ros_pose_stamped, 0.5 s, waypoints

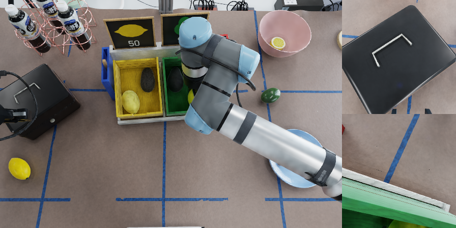R 542 -113 63, -11 -12 -99, -91 -38 15, 63. L 426 408 178, 25 2 -97, 9 -100 0, 41. Camera 229 -12 786, 33 -2 -95, -1 -100 2
right_pose: {position: {x: 0.5417, y: -0.1134, z: 0.0629}, orientation: {x: 0.830, y: -0.551, z: -0.013, w: 0.081}}
right_gripper: {position: 0.0626}
left_pose: {position: {x: 0.4262, y: 0.4079, z: 0.1783}, orientation: {x: -0.991, y: -0.043, z: -0.124, w: 0.005}}
left_gripper: {position: 0.0406}

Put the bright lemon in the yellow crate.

right_pose: {position: {x: 0.5389, y: -0.1199, z: 0.0621}, orientation: {x: 0.828, y: -0.554, z: -0.014, w: 0.081}}
right_gripper: {position: 0.0230}
left_pose: {position: {x: 0.4263, y: 0.4078, z: 0.1784}, orientation: {x: -0.991, y: -0.043, z: -0.124, w: 0.005}}
left_gripper: {position: 0.0398}
